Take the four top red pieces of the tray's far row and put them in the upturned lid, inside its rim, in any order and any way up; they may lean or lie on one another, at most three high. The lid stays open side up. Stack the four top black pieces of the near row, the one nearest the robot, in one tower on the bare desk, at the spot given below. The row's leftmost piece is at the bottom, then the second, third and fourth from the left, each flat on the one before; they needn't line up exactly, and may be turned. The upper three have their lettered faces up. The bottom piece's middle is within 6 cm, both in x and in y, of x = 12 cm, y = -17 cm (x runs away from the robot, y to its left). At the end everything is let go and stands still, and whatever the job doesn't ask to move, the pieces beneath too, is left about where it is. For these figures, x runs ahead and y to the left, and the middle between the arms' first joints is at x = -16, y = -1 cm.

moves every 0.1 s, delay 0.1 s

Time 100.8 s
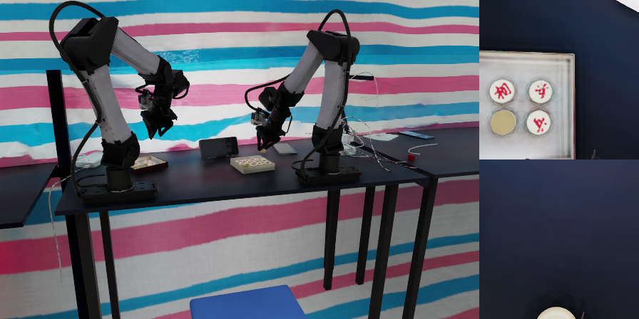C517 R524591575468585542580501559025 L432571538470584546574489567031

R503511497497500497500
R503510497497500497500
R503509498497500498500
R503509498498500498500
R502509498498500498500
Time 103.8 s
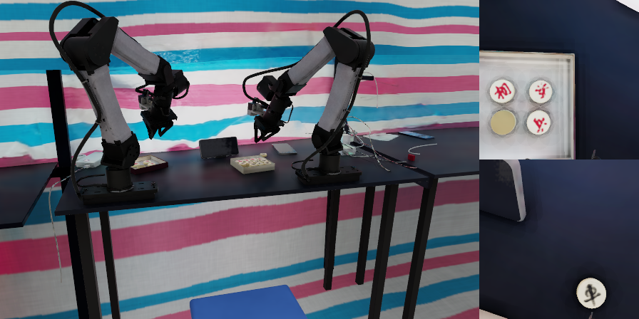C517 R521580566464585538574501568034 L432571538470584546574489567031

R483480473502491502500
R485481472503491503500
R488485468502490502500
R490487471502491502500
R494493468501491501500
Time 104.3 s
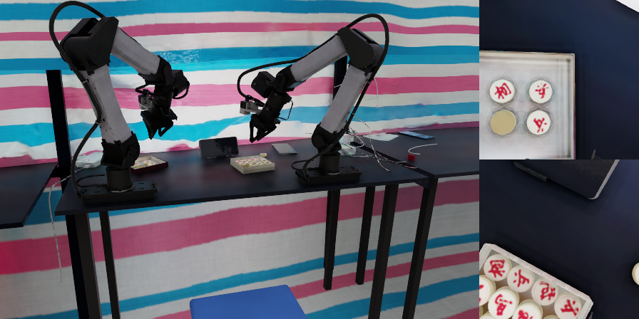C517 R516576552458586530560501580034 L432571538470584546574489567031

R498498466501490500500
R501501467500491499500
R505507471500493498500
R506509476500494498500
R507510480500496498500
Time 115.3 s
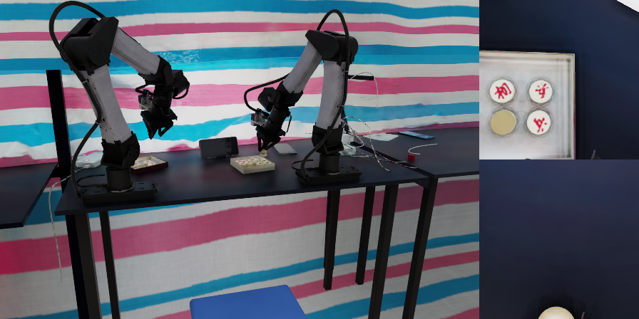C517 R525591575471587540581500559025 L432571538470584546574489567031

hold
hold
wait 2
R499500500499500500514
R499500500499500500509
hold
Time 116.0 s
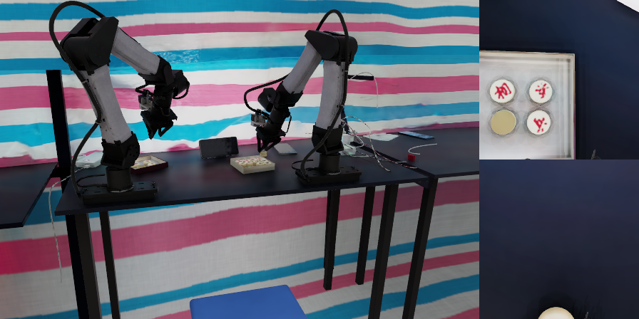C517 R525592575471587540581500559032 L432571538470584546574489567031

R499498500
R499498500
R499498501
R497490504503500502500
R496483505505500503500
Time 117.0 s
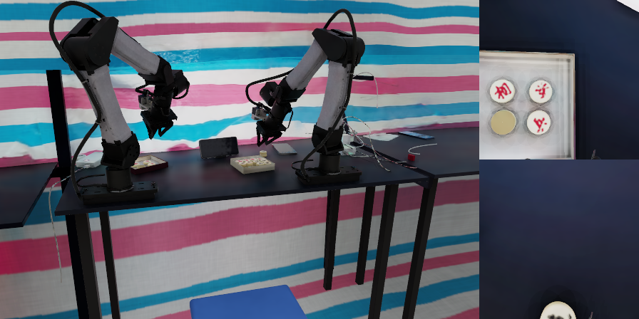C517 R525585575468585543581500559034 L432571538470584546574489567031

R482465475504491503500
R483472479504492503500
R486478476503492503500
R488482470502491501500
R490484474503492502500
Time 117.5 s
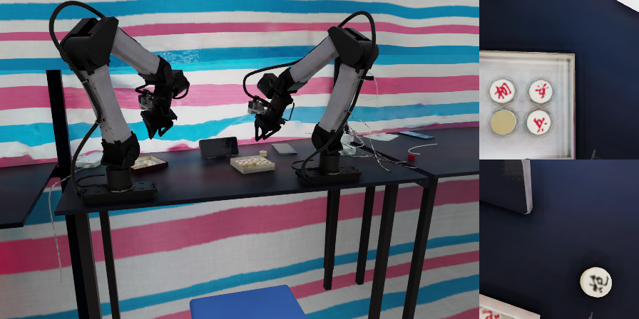C517 R521578563464585537573501568034 L432571538470584546574489567031

R493487472503492502500
R498493466501491500500
R500498468500492499500
R504503467500492498500
R506506465500492497500
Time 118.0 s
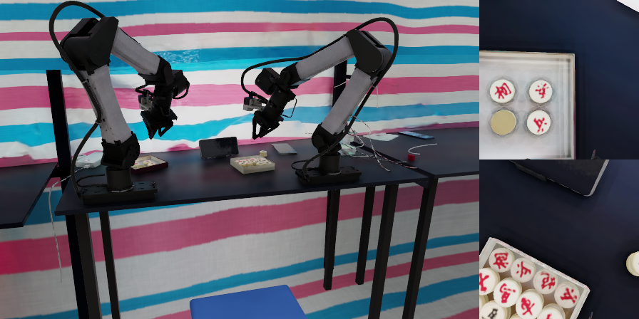C517 R518573550458585532562502578034 L432571538470584546574489567031

R508506469500492497500
R508507476501494498500
R509509480501495498500
R509510481501495498500
R508509485501496498500
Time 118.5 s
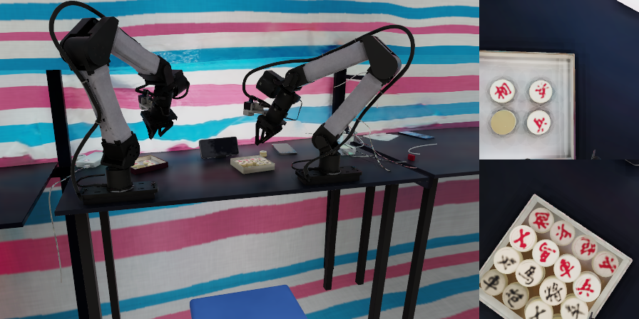C517 R520575538456587524552502586034 L432571538470584546574489567031

R507507490
R507508493
R506509495502500499500
R506511495
R505511496502499499500
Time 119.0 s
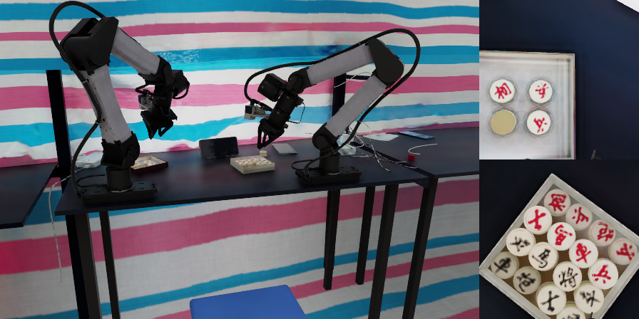C517 R521578534456587522548502588034 L432571538470584546574489567031

R504508498
R503507500
R502507500
R502506500
R502504500
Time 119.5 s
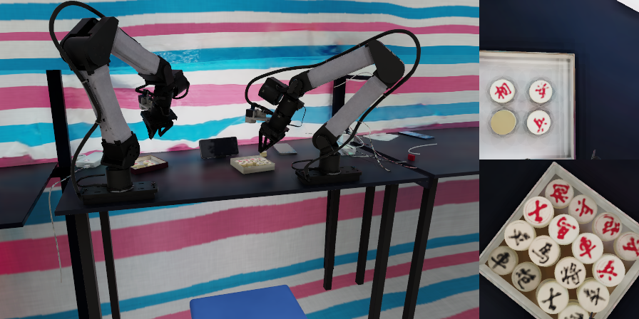C517 R522580533456587522548502588034 L432571538470584546574489567031

R502503500
R502503500
R502502501
hold
hold
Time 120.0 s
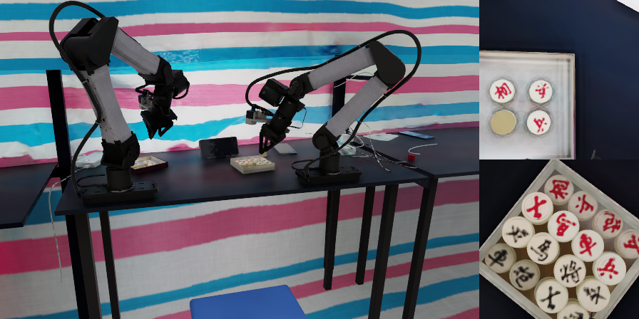C517 R523581533457587523548501588034 L432571538470584546574489567031

hold
hold
hold
R494505500500499502500
R489510501501499504500
R490516499501498503500
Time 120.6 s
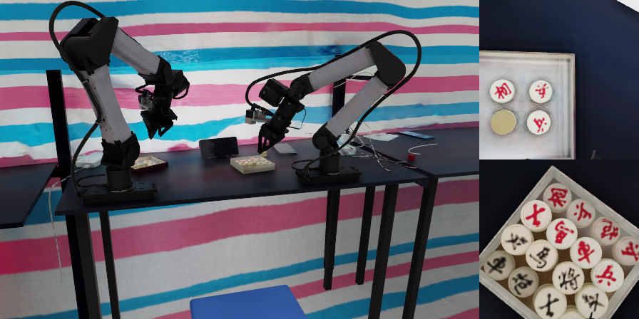C517 R521581534453585525548500588034 L432571538470584546574489567031

R495519498
R499516498
R501513498
R500511499
R501511499
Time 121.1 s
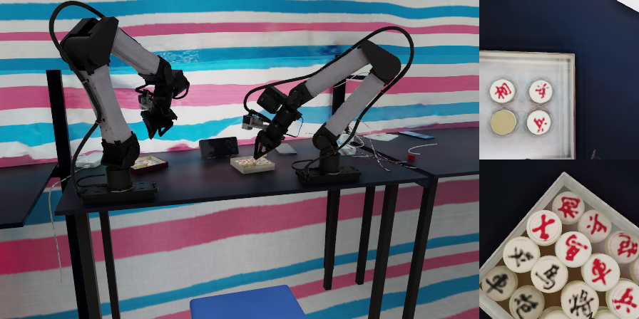C517 R518586534451583525545500589034 L432571538470584546574489567031

R503511498498500496500
R504510498497500495500
R504509498497500496500
R503507499498500496500
R503506499498500497500
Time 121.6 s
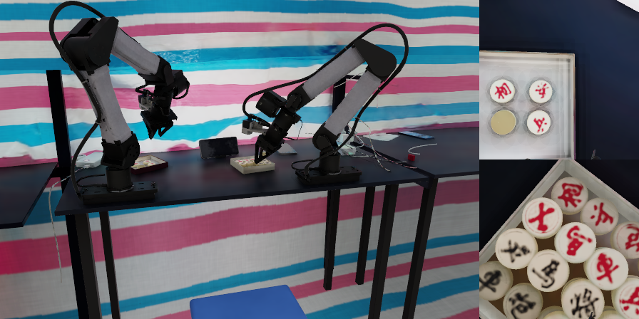C517 R519590533454586523545500589034 L432571538470584546574489567031

R502505499498500497500
R502504499
R501503499
R501502499
R501502500
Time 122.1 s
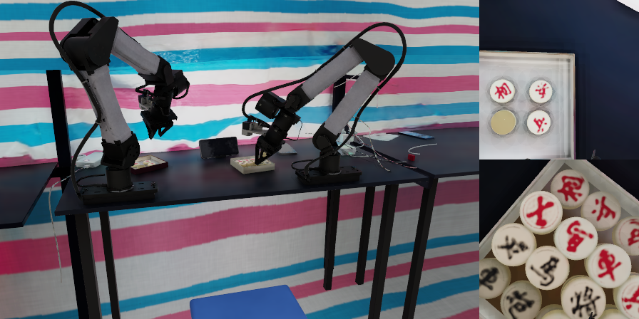C517 R519591533455586523545500589034 L432571538470584546574489567031

R501502500
hold
hold
hold
hold
R499499500500500500485
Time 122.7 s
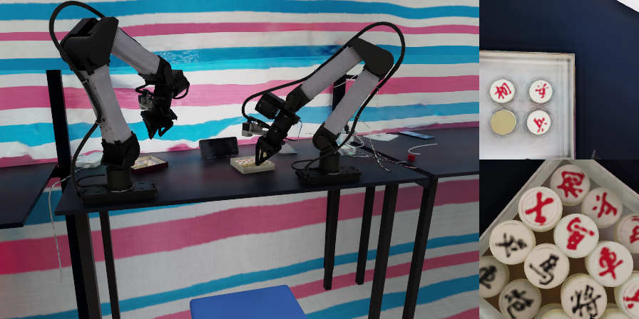C517 R519591533456587523545500589034 L432571538470584546574489567031

R499499499500500500485
R499498500500500501493
R499498501500501501495
R499498500500500501495
R499498500500500501495
R496491502502500504505
R493484503504500508500
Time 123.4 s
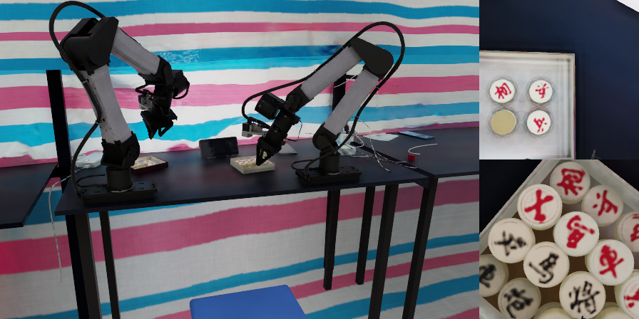C517 R520591533457587522545500589024 L432571538470584546574489567031

R489475505506500512500
R489470506506500514500
R490468505506500515500
R490467504507500515500
R494473511504503509500
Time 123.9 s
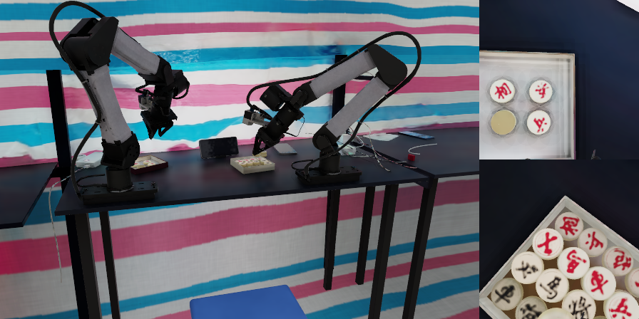C517 R516581535442577528545501589024 L432571538470584546574489567031

R497480518501506502500
R499484531499510497500
R498487539498512496500
R498492529499508497500
R501495528498508497500
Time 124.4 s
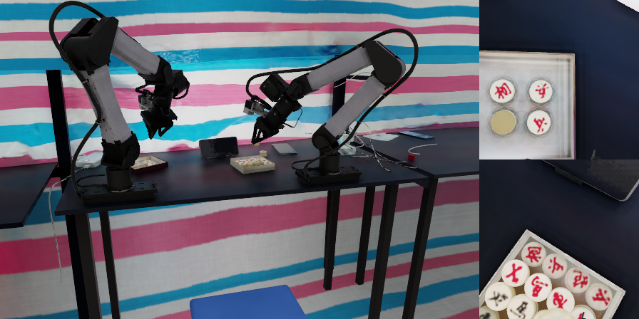C517 R516576544447577535557501582024 L432571538470584546574489567031

R504496533498510496500
R503495534498510496500
R506498535498509496500
R509500537497510496500
R509501536497510497500
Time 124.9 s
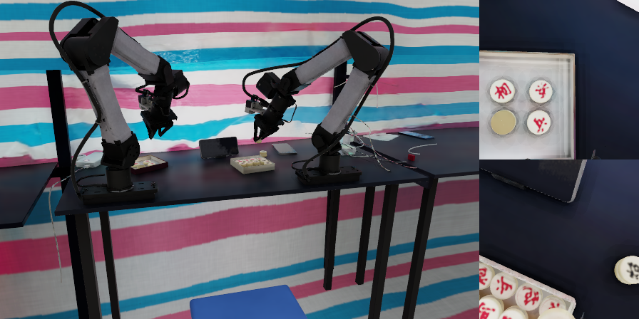C517 R520577557459583538569501572024 L432571538470584546574489567031

R508502530498507498500
R507502524498505498500
R505502521499504499500
R503501518499503499500
R501500513
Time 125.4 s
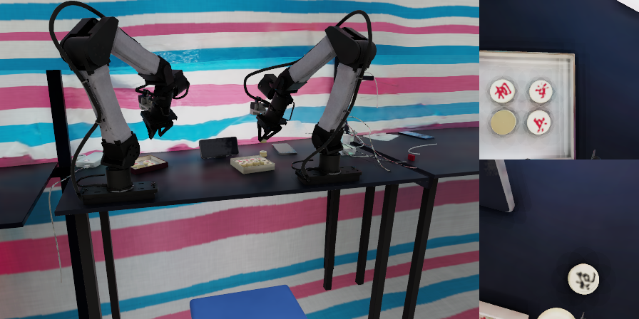C517 R524580567469587538578500563024 L432571538470584546574489567031

R499500512501501501500
R499501510
R499503510501501501500
R500505508
R500505506
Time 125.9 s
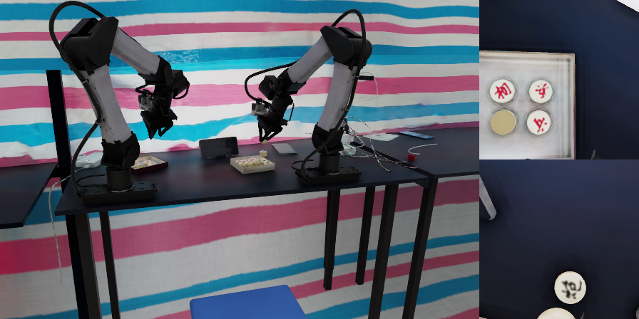C517 R525581570470587538580500561024 L432571538470584546574489567031

R499505505
R499506503
R500506501
R501505500
R501505499
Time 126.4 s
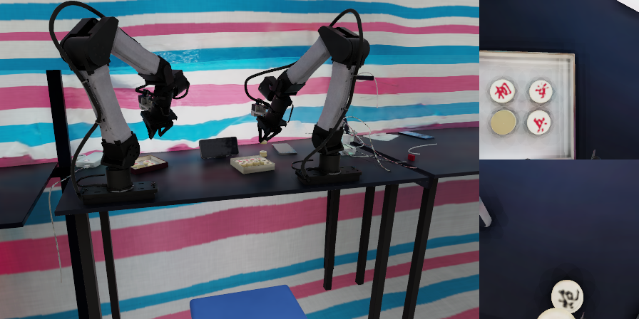C517 R525582572470587539580501560024 L432571538470584546574489567031

R501505500
R501505500
R502505499
R502505498
R501504498
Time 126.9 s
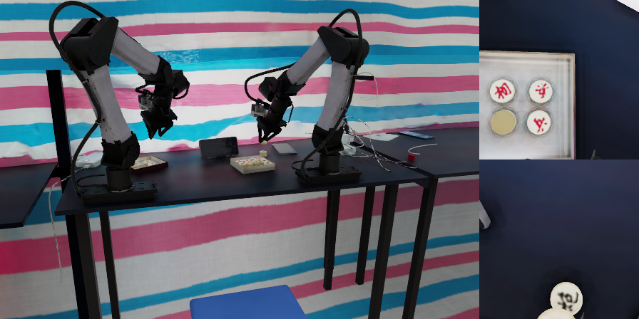C517 R525582572469587539579501561024 L432571538470584546574490567031

R501503498
hold
hold
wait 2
R499504504
R499507507501501500500
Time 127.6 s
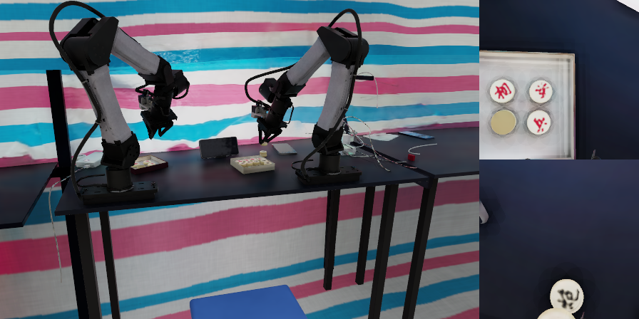C517 R525583572469587539579501561024 L432571538470584546574490567031

R500508506
R501509504500502500500
R501508505
R501508504
R502508503
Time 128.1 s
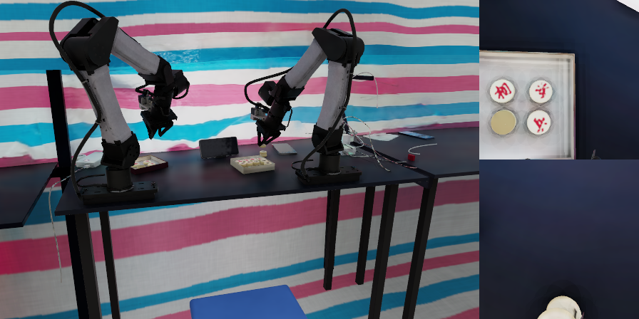C517 R524586574469586540580501560024 L432571538470584546574490567031

R502508503
R502507501499501499500
R502506499
R501504499499501499500
R501503500
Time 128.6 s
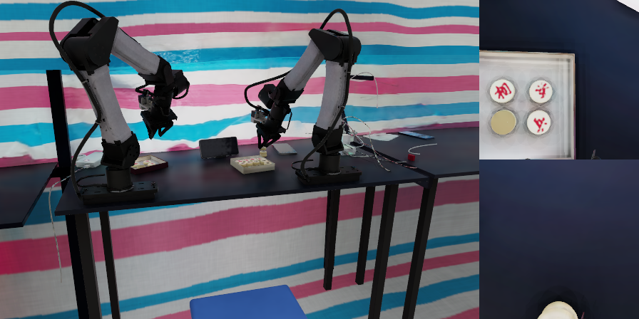C517 R525589575470587540580501560024 L432571538470584546574490567031

R501502500
hold
hold
hold
R500501500499501499514
R500501500499501499509
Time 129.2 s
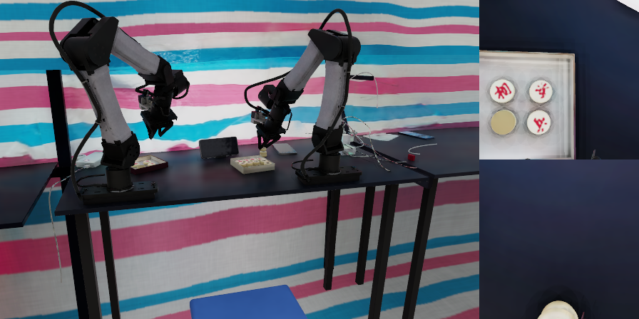C517 R525589575470587540580501560027 L432571538470584546574490567031

hold
R500498501
R500498501
R499498502
R499497503
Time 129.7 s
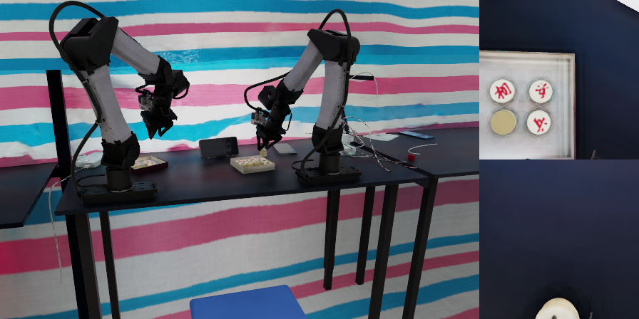C517 R525590574471588538581501559034 L432571538470584546574490567031

R498490504503500502500
R496483506506500503500
R494472508509500506500
R494463510511500508500
R494461501509498506500
R494463491505496503500
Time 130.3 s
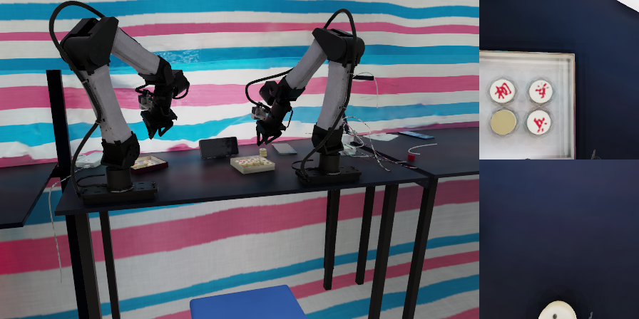C517 R525584575468584543581501559034 L432571538470584546574490567031

R492468480503493502500
R488470473504491503500
R489475474503491502500
R494483470502491502500
R498489465501490501500
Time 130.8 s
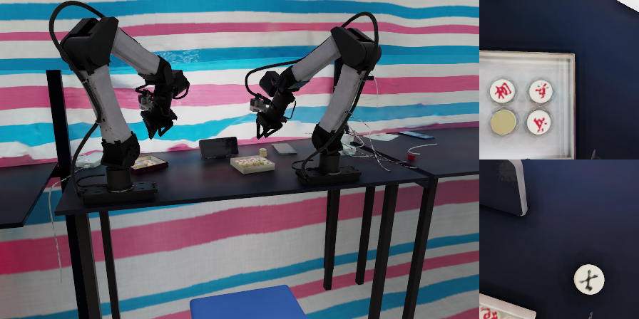C517 R523576564464585539575501567034 L432571538470584546574490567031

R500492460501489500500
R502498468500492499500
R506504469499492499500
R510508465499492498500
R511509461499490498500
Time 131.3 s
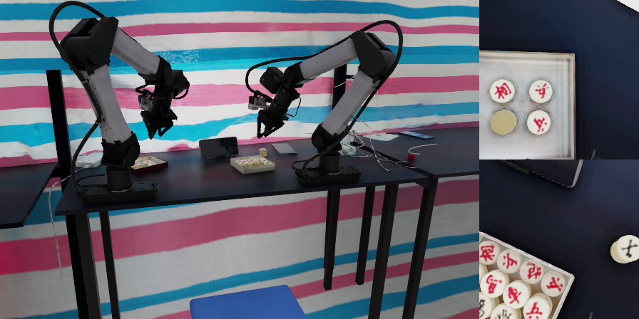C517 R523573551460585533565501576034 L432571538470584546574490567031

R507506475500493499500
R507508481500495499500
R509511481499495498500
R510512480499495498500
R509510483500495499500
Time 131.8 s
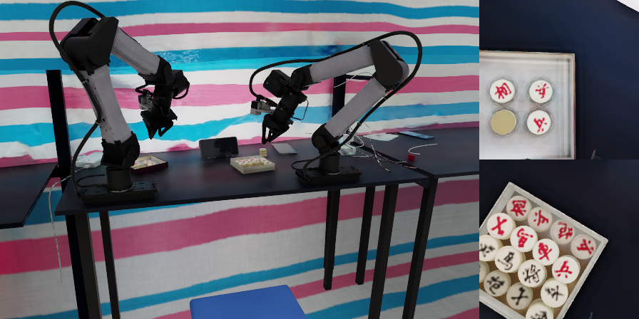C517 R526575540458586528557501582034 L432571538470584546574490567031

R507508488500497499500
R506510492
R505512494500498499500
R505513494
R503512494
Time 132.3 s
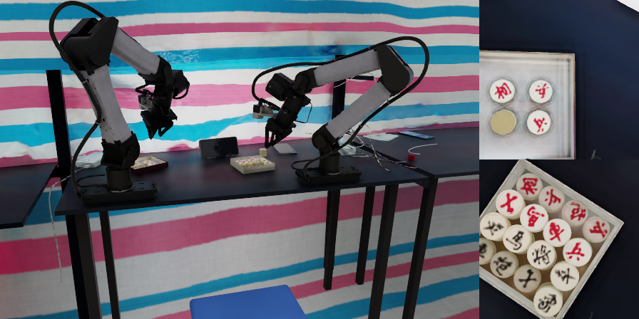C517 R528577536458587526554501584034 L432571538470584546574490567031

R502509495
R502509497
R501508499
R501507499
R502506498
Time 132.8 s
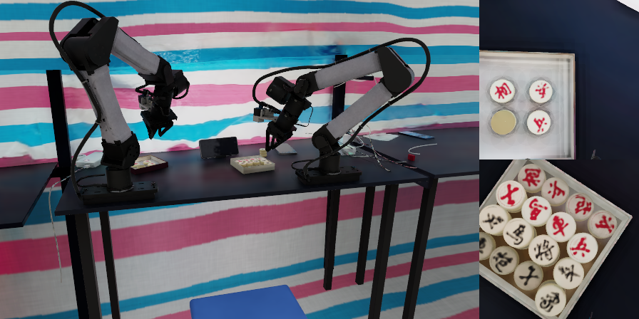C517 R528580535458587526553501585034 L432571538470584546574490567031

R502505499
R502505499
R501505499
R501505499
R501503499
hold
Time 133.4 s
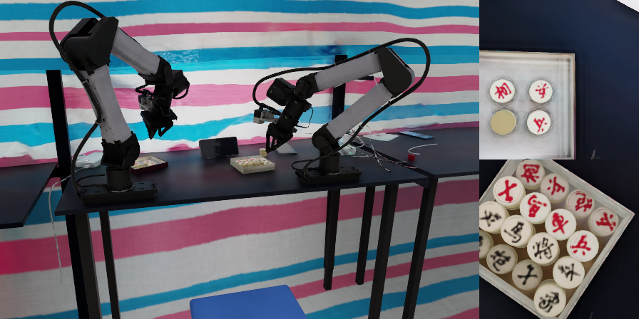C517 R529581535458587526553501585034 L432571538470584546574490567031

hold
hold
hold
R495505500501498502500
R490510501502497504500
R490515500502497503500
